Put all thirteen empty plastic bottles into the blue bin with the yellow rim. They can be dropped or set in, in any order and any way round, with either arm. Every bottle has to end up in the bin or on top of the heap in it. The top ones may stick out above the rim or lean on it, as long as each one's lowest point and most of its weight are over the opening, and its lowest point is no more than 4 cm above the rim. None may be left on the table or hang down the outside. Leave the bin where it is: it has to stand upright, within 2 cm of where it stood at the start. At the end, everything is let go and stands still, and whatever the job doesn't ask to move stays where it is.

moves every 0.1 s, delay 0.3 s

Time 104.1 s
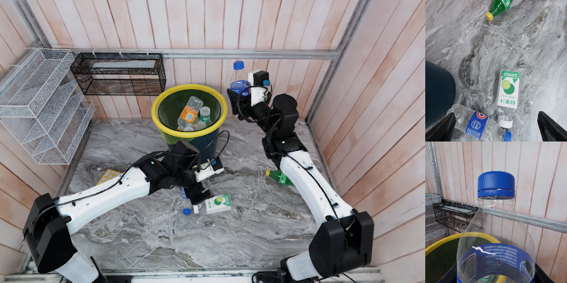C551 R514609394445485582583498555057 L496680346555579527533509406090

R477477504509493506490 L503532488492506510500
R481479503508495506490 L503528488492505509500
R484478501508495506490 L503526489492505509500
R482478502508495506490 L503526489492505509500
R487480500507496505490 L501525489492504508500
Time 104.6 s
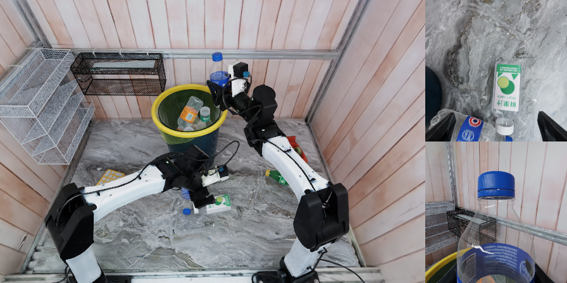C551 R500609401437480575577500564057 L497691346548585520527507404090

R490483499507497505490 L500523487492504508500
R492482498507498505490 L500521488492503507500
R493481498508498505490 L500520489492503506500
R494482498507498505490 L500520488492503506500
R496482498507499504490 L500519488492503506500
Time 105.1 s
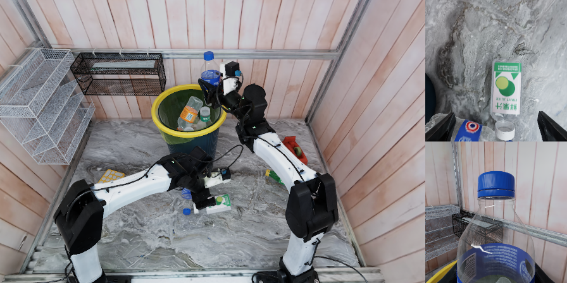C551 R493610404434477572573502568057 L498695346545588517524506403090

R496481498507499504490 L500519488492503506500
R496481498507499504490 L500519489492503506500
R497481497507499504490 L499519489492502506500
R499482497506500504490 L499517488492502506500
R501481496506500503490 L498515488492502506500
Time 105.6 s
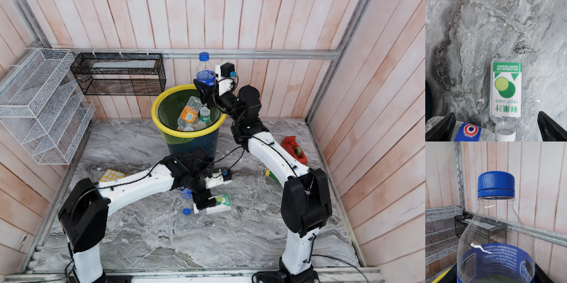C551 R489611405433474570572503570057 L499697346544589515523505403090

R503479495506500503490 L499514488493502505500
R504479495506501503490 L499514488493502505500
R504480495506501503490 L498515488493502505500
R504480495506501503490 L498513489494501505500
R504482496505501502490 L499508491495501503500
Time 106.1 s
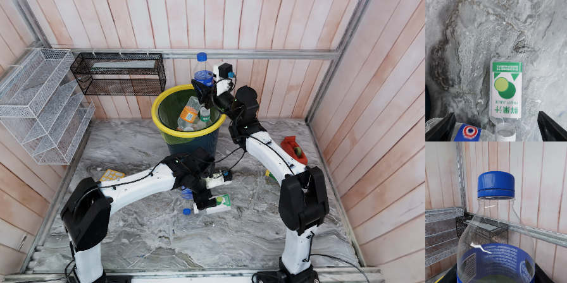C551 R488611406433473569571503570057 L499698346543589514522504403090

R503486497504501502490 L499503495497501501500
R503492498
R502497499
hold
hold
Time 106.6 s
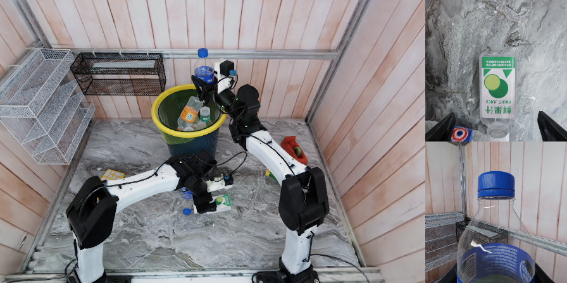C551 R489607405434468568571501570057 L498701343540591508521499402090

hold
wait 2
R501501498501499500490 L510508507503499498500
R502502497503499501490 L519516513505498495500
R502507497503499501490 L522528511504498496500
R501513497 L521537506502498499500
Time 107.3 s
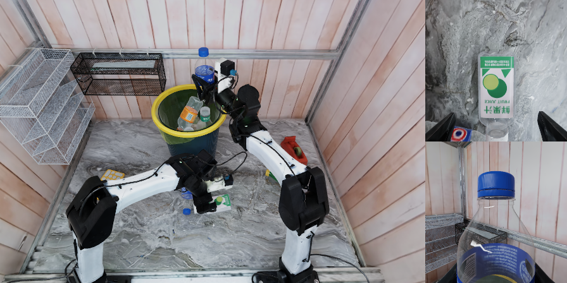C551 R489606405434468568572501570057 L499701343540591508520499402090

R501518499 L515538500500499501500
R500521499 L511536498499499502500
R500521499 L506527499
R499522500 L504519499500498502500
R498525502498499499490 L502512498
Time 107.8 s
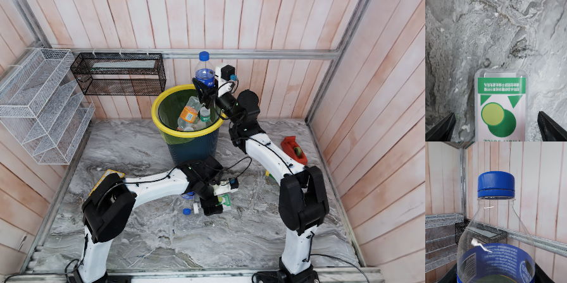C551 R489610404435465567572500570057 L505714345541591508520499402090

R498529504496499498490 L501509498
R497526504496499498536 L501506499501499501460
R497521504497499498536 L500505500501499501460
R498516504498499498527 L499505500501499501460
R498516505497499498500 L499505500501499501473
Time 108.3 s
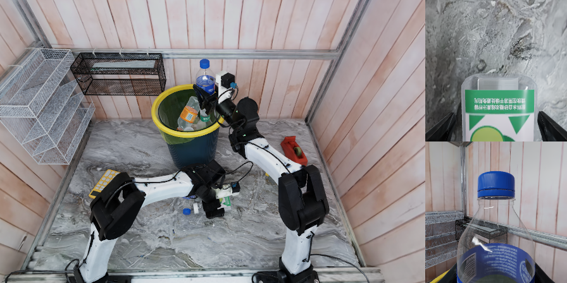C551 R489616404434466567572500570064 L506718345541591507520499402072

R497517505497499498500 L499505499501499501474
R497517505497499498500 L499505499501499501474
R497517505497499498500 L499505499
R502515499497499498500 L498494499
R509510493 L497484499
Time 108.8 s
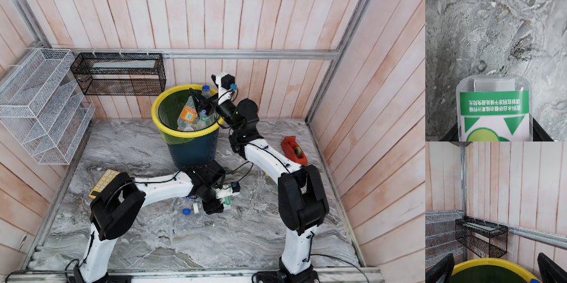C551 R489616403434465567572500570091 L506718345540591507520499402058

R518504484 L497471498501499499490
R525492475 L497458498501498497490
R531477467501501504500 L496445499502497494490
R532467464499501507500 L498432502504496490490
R533469468493502509500 L498426504506495486490
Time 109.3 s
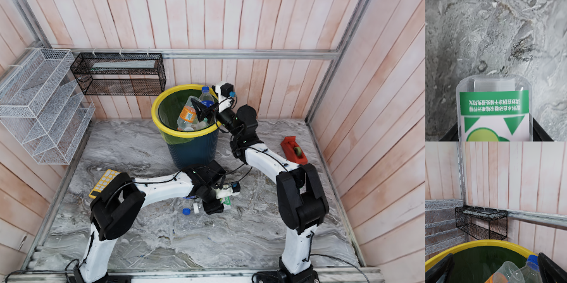C551 R492630403433475570571503570091 L506717344539592507521499402058

R533479475486504509500 L496427504505494485490
R533493483480506509500 L494433503504494484490
R534502489476508509500 L493437503504494484490
R535508493474510510500 L493438504504494483490
R536510494473511510500 L494435505504494481490
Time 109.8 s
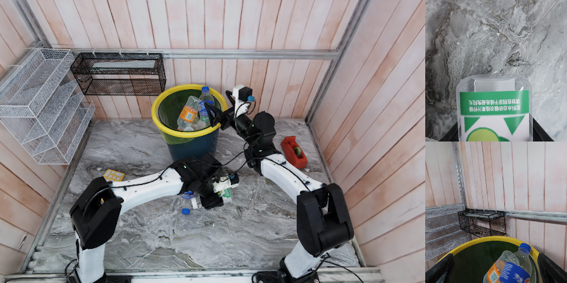C551 R504622392437476574573515567091 L506697344549586515526502403058

R536512494473512510500 L496432505505494480490
R536513493474512510500 L495430505505495480490
R535515493474513510500 L496430504504495480490
R535514492475514510500 L495431504504495480490
R534513491476514511500 L495430503503495479490
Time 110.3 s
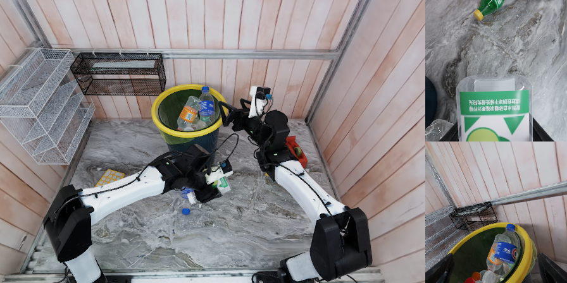C551 R516625390448494585576541550091 L503681345560576523534501406058

R534509490478514511500 L495428503502495479490
R533505489479515511500 L495426503502495478490
R531503488481515510500 L495424503501495478490
R530504487481515510500 L495419505501495477490
R530507487482516510500 L494416505501494476490
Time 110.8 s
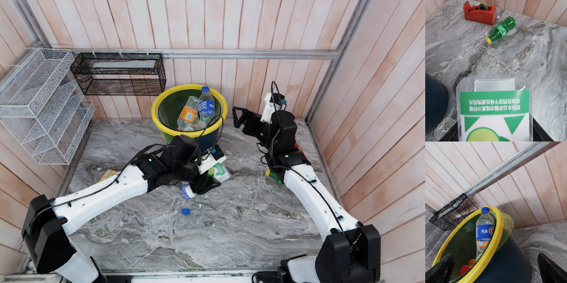C551 R527636388462518591576562520091 L501666346570566528541494409058

R529508487482516510500 L491417507501493476490
R528509486482516509500 L488419508500493476490
R527508485483517509500 L486420512501492476490
R526509486483517509500 L485421514501492476490
R525513486483517508500 L483422515502492476490
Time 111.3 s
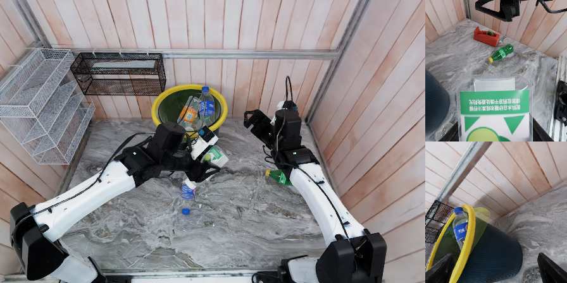C551 R537644386475539589569571489091 L500648350578553533549481415058

R525515487482518508500 L482421516503492476490
R524519488482518507500 L481421517505493476490
R523523489481519507500 L481422518507493477490
R522525489481519506500 L482425520509494478490
R522525489481520506500 L482428523511495480490
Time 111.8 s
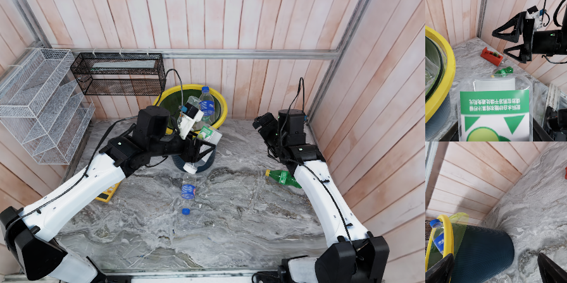C551 R545651382487556582557572460091 L495633359582539542555466424058

R522524489482520505500 L482433526512496482490
R522524488483521505500 L483439530513497484490
R521525488483521504500 L484447531513499486490
R521526488483521503500 L484449531515500488490
R520526489482522502500 L483451532517501490490
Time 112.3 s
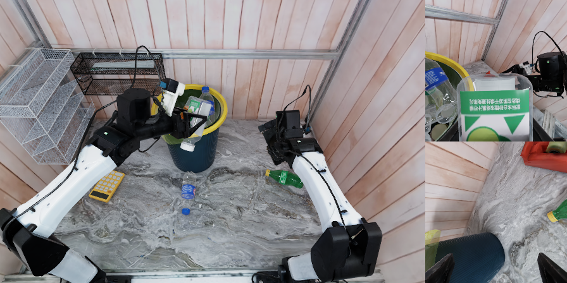C551 R551663379498574568539563433091 L489617371582521552556459428058

R520526488482522501500 L482451531519502491490
R520526488482523500500 L482455531522502492490
R521527486483523500500 L481459531524503492490
R522528486483524499500 L481463530526502493490
R522528486482524498500 L479464530529502494490
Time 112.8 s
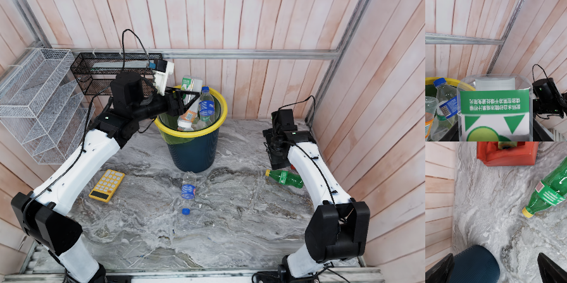C551 R556675378508587549518547414091 L483611388582509557555461426058

R521526486482524497500 L477464528532500494490
R520525486482523496500 L476463527534499495490
R517515485487517496500 L481461513529499496490
R516512484488515495500 L482462509527498496490
R515509484489514495500 L481462506526497496490
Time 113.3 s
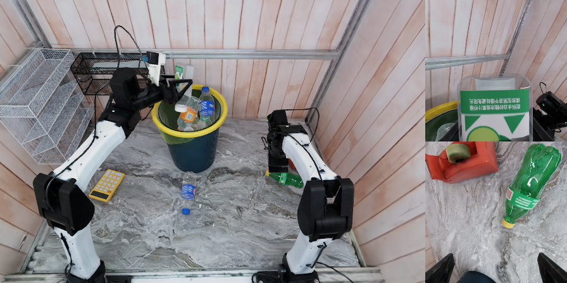C551 R561689377517595527492529405091 L477612406581493558555472421058

R515511486488514494500 L480464508526496497490
R513508487489510495500 L482469505521496498490
R512506486490509495500 L482471504518496498490
R512502486491507495500 L484470502517496498490
R512501486491507495500 L484469502516496499490
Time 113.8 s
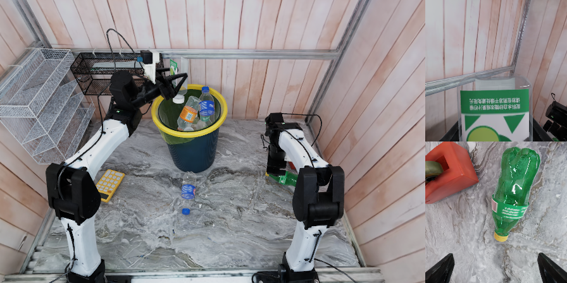C551 R564695376522596515478520405091 L473612413579481558556484419058

R511502486491506495500 L484472503515496499490
R511502486491506495500 L484473503513496499490
R511501486491505495500 L484474502513496499490
R511500487492505495500 L485475502512495499490
R510500486492504495500 L485475502512495499490
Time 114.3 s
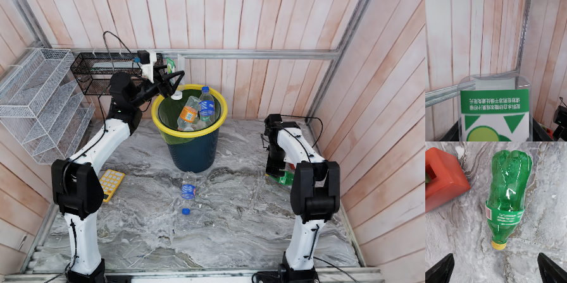C551 R565698375524597510471517406091 L470611417577475558558490419058

R509499486492503495500 L486474500511496499490
R509497486492502496500 L487473498511496499490
R509496487493502496500 L487474497510496499490
R508496487493501496500 L488474496509496499490
R508496487493501496500 L488474496509497499490
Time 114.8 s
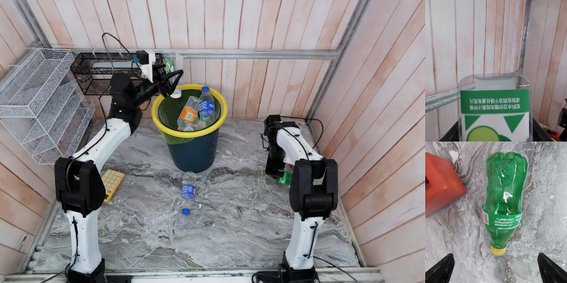C551 R566699375525597507468515406091 L469612419576473559559492420058

R507497487494501496500 L489475496509497499490
R505499489495501497500 L490477496508497499490
R503500491496500498500 L494484497505498500490
R501500494 L497492498
R500500497 L499495498
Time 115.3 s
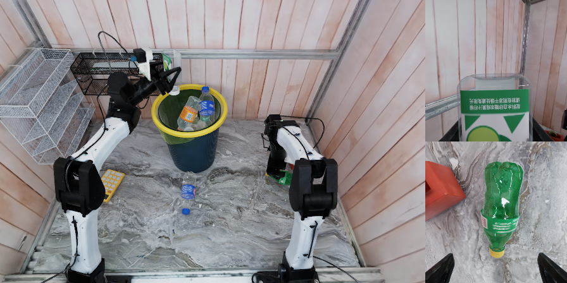C551 R567698373528596503467513406091 L467607419575469559561497421058

L500498498
hold
hold
hold
R506511509504502501500 L499501499501500499490
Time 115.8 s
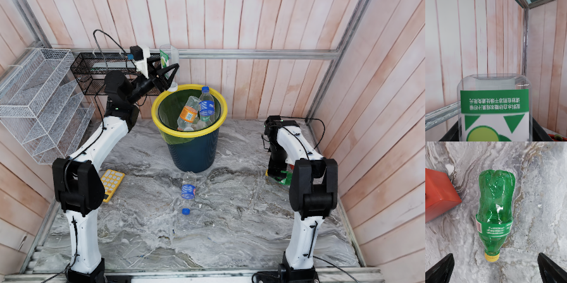C551 R568698372529596501467511406091 L466605418574468558561499421058

R513521518508505501500 L499502498503500499490
R513522518508505501500 L499502498
R513530512505504501500 L500507499
R512534505502503501500 L500511501
R511537498499502501500 L500517503
R510536495497501501500 L500520504
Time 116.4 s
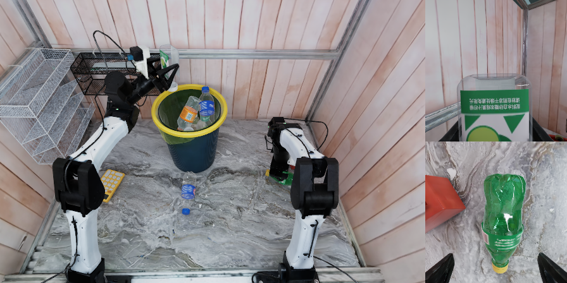C551 R572703375529596504463515408091 L466605418574466558561500421058

R505527496 L500522504
R503519498499499501500 L501523504
R501511500 L501527505498500500490
R500508501 L501529506496500500490
R500507499500499501460 L501525506497500500534
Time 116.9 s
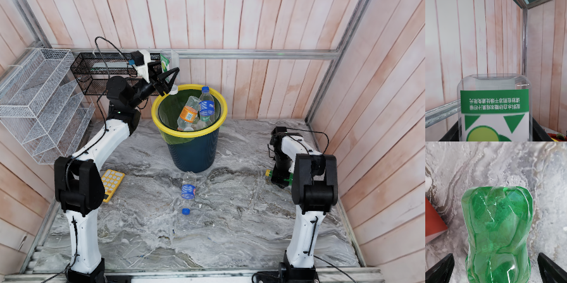C551 R576715372529596499460511409091 L466610418574466558561501421058

R499506499499499501460 L501518505498500500534
R499506499499499501462 L501513504499500500526
R499505499499499501473 L501514505
R499505499499499501474 L501514505
R499505499499499501474 L501515505
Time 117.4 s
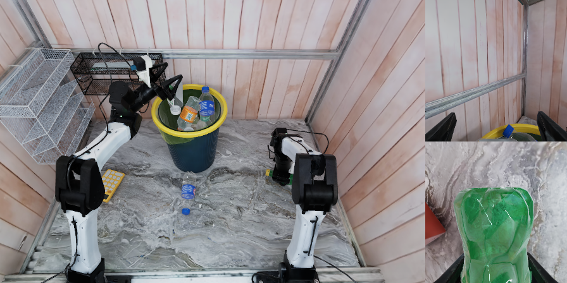C551 R576715372529596499460512409061 L466613418574466558562500421090

R499505499 L501515505
R499495499 L495514501
R498484499 L490511496
R495472496502496500490 L481508487
R493461493504493500490 L476498478
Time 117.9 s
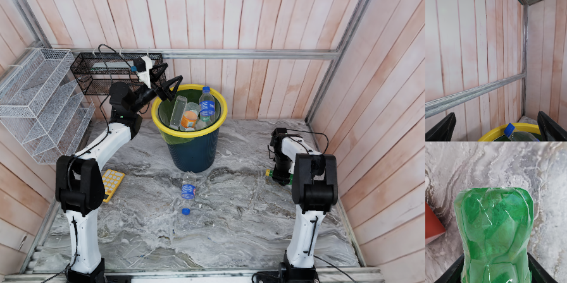C551 R576715372529596500460511409061 L466616419574467558562500421090

R489450492509488499490 L476482464502501499500
R486441491512484498490 L480464452504501498500
R482439494514480497490 L487455444502500497500
R481442498515478497490 L492457443499499496500
R482446502515477496490 L497467447493498495500
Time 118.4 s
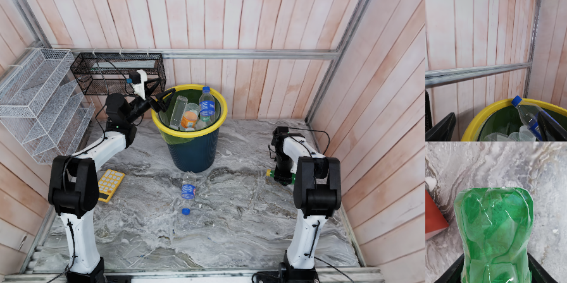C551 R575707369529596504468514406061 L456628417572475565565491425090

R483447505516476496490 L500480452487497495500
R481446509517476495490 L506492456481497495500
R480445512518476495490 L511499457478497495500
R479445514519476495490 L512503457476497496500
R479444515519476495490 L512506458475497497500
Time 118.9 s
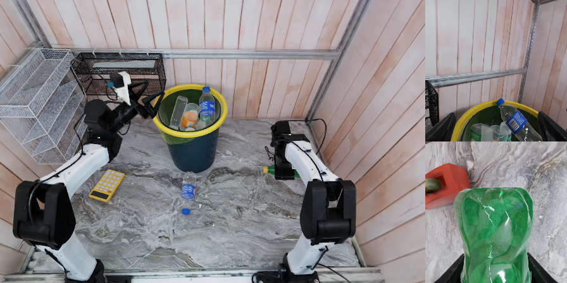C551 R568690368527593525496528404061 L453617397568476570568484428090

R478443515521476495490 L511511458475497498500
R475442516522476496490 L511516459474497499500
R473439516524476496490 L510522459474497500500
R472439516524477496490 L510524460474497502500
R471439515525477496490 L509527460475497503500
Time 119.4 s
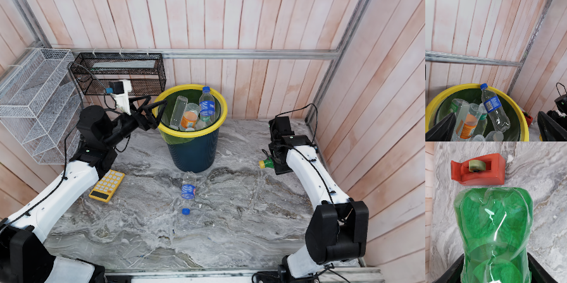C551 R561676371523586547525541412061 L458617381564493576569464438090

R470438514526478496490 L508528461476497504500
R469436513528479497490 L507528463478498504500
R469434512530480497490 L506528464480498504500
R468432511531481498490 L506529467482498505500
R468430510533481498490 L507531469483498505500
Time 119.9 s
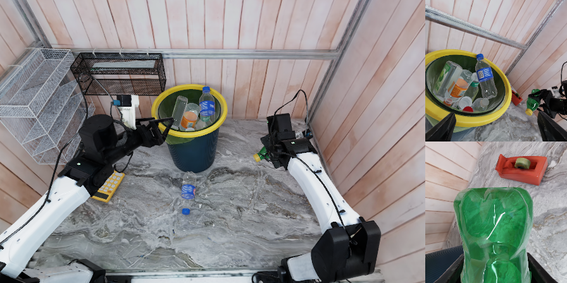C551 R552663374513573567549554431061 L463626367562517577573451452090

R467427509534482499490 L506534472484498506500
R467425507535483499490 L506536474484498506500
R466422506536484500490 L506536476485497506500
R466421504537484501490 L505535478487497507500
R465420503538485501490 L505537480488497507500
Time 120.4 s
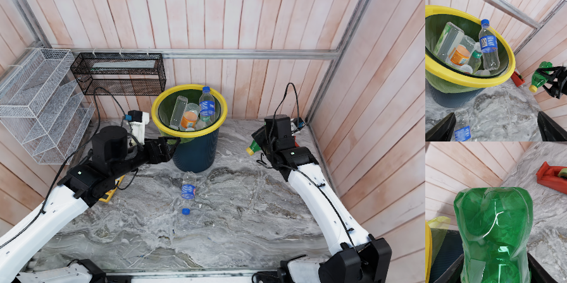C551 R542650377500555584565563458061 L467639358558537572578448465090

R475430501531489503490 L502525485491498505500
R474427499531489503490 L503527487491497506500
R473425498532488502490 L504530487491497507500
R467422496533486500490 L507539485489497509500
R475432495528489501490 L504532488491498507500
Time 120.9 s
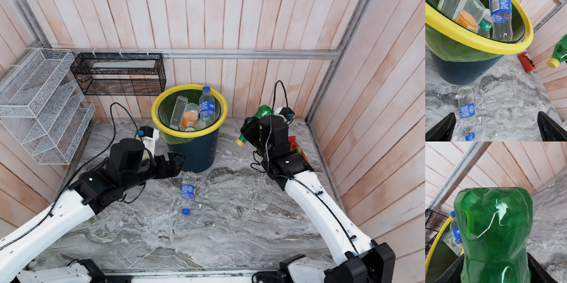C551 R532639380489533594572567485061 L468651352552551569583451474090

R474433496527489500490 L502531490492497508500
R470433498526489498490 L502532489492497509500
R462431500527487495490 L504539488492496512500
R471434498525490498490 L502532489493497509500
R472430497526490498490 L500532490493496510500
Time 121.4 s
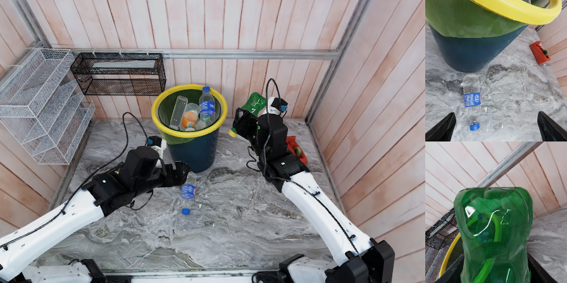C551 R523629381479517596578563506061 L471662349545562565588457480090

R469431498527490496490 L499532491494496511500
R460429501529488493490 L502538491493496513500
R456435502529488491490 L501543491493495515500
R456439502529489490490 L499543492493494516500
R457442501530490489490 L497541493494494517500
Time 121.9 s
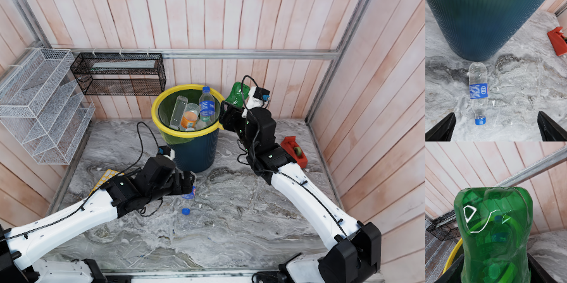C551 R510622386469507595584549524061 L473675347534571561594468486090

R458443501530490489490 L496539493495494517500
R472444495526492495490 L496524494497496512500
R475445493525492497490 L497518496499496510500
R477446491525493499490 L497513497500496509500
R475447492525493499490 L498515497499496510500
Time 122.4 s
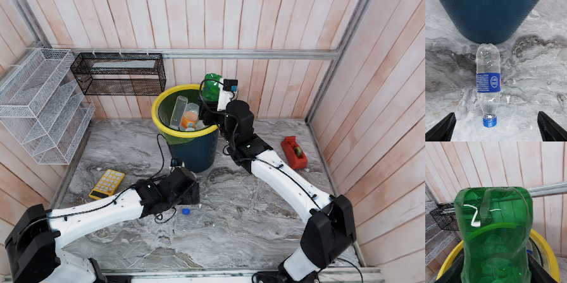C551 R493621393458501591588524540061 L474693345516581556599486492090

R480450491521493501490 L499511497499497508500
R484451490520494503490 L499506497500498506500
R487448488520495505490 L498503497500498505500
R487448487520495506490 L499503497500498505500
R487449487518494506490 L499504497500499506500
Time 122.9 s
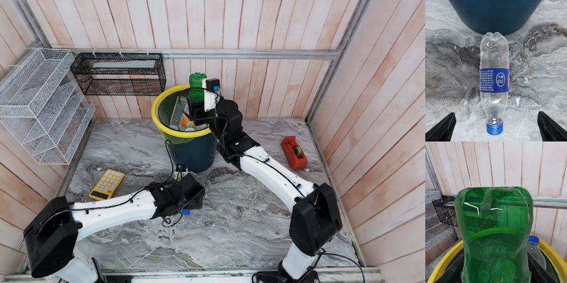C551 R485623396453497588588509547061 L474699345507582556600494496090

R489450488518495507490 L499503497500499505500
R490449488517495507490 L499502497500499505500
R490450487517495507490 L499502497500499505500
R491450487517495507490 L500502497500499505500
R493449486516495508490 L499501496500499504500
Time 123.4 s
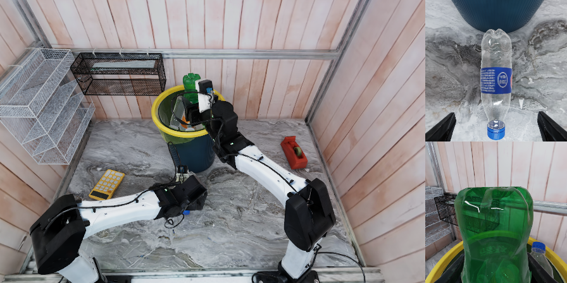C551 R481624397451494587587502549061 L474701346504582556600498496090

R496448486515495509490 L499499496500499503500
R497447485514495510490 L499497496500499503500
R498447485514496510490 L499497496499499503500
R498448485513496510490 L499497496499499503500
R498448485513496510490 L498498496499500503500
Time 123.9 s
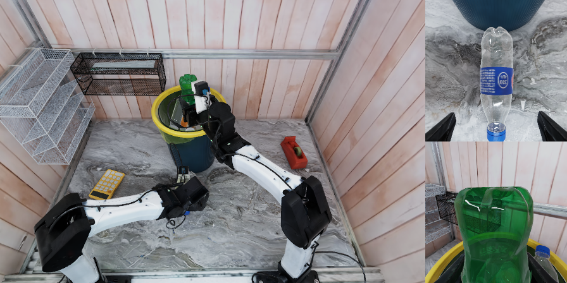C551 R480624397450493586586499550061 L474703346502582557600499497090

R499453486512497509490 L497499496499500503500
R501465489509498507490 L496501497
R503477492506499505490 L498500498
R504485494503499503490
R504488495
